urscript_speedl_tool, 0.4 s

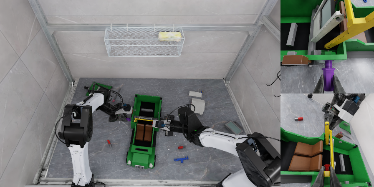R 76 756 416, -83 42 37, 12 -51 85, 11. L -87 824 482, 70 71 -9, -14 1 -99, 16. Camera 899, 0 78 63, 100 0 0

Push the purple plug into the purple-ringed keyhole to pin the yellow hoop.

speedl(in_tool([0.000, 0.000, 0.000, 0.00, 0.00, 0.00]), a=5) # right
rq_move(255) # right
speedl(in_tool([0.022, 0.001, 0.016, -0.01, 0.03, 0.03]), a=5) # left
rq_move(255) # left
